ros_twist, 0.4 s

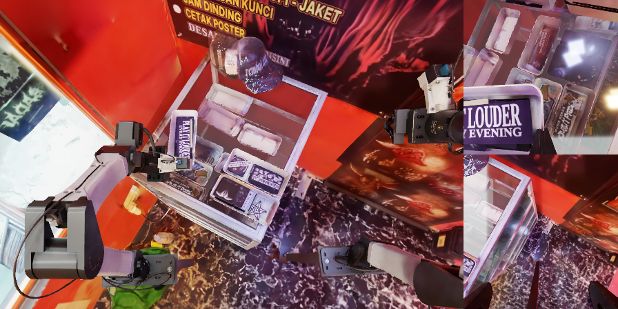R 278 -360 302, 47 -1 -88, -1 -100 1, 92. L 295 201 43, 16 -57 -81, -97 7 -24, 2. Camera 26 38 847, 35 -1 -94, -5 -100 -1

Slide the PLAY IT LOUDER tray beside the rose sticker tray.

right_twist: {linear: {x: 0.000, y: 0.000, z: 0.000}, angular: {x: 0.00, y: 0.00, z: 0.00}}
right_gripper: {position: 0.092}
left_twist: {linear: {x: 0.061, y: -0.125, z: 0.000}, angular: {x: 0.02, y: 0.00, z: 0.44}}
left_gripper: {position: 0.000}
